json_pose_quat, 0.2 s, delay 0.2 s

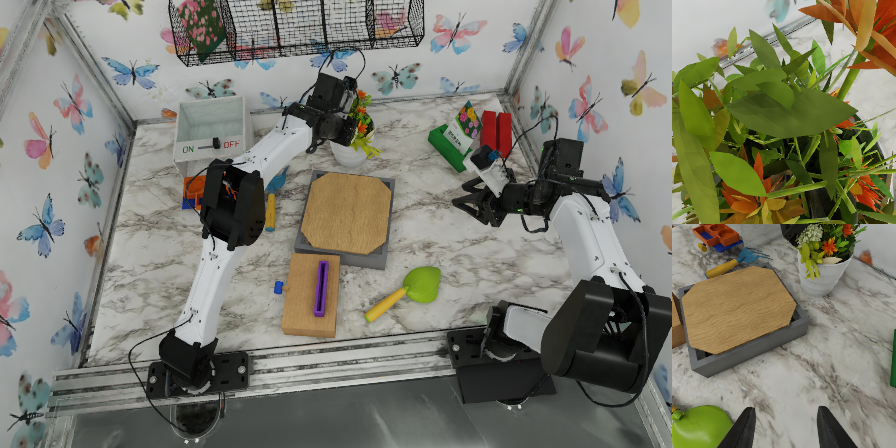R 264 -264 188, 54 62 -58, 75 -66 -1, 44. L 544 -50 115, 57 -38 -73, -56 -83 0, 33. Camera -170 22 860, 51 -3 -86, -9 -100 -3
{"right": {"position": [0.264, -0.264, 0.188], "rotation": [0.192, -0.809, -0.364, -0.419], "gripper": 0.044}, "left": {"position": [0.544, -0.050, 0.115], "rotation": [0.107, 0.888, -0.272, 0.354], "gripper": 0.033}}

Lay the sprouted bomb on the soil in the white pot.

{"right": {"gripper": 0.045}, "left": {"position": [0.546, -0.053, 0.112], "rotation": [0.108, 0.888, -0.271, 0.356], "gripper": 0.046}}
